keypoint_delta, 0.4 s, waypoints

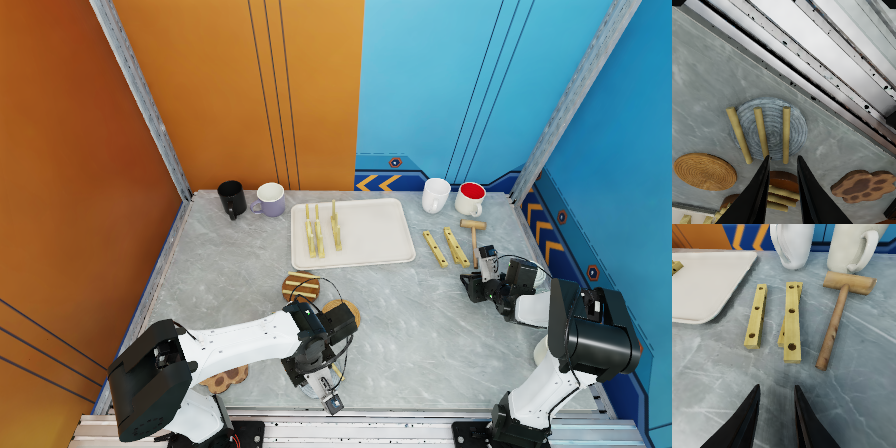R 381 849 524, -26 59 76, 96 9 26, 34. L -55 817 253, 0 100 0, -84 0 -54, 28. Camera 874, 0 76 65, 100 0 0

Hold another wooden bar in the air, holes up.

R504477512501480516510472519 L500500500496500498504500503
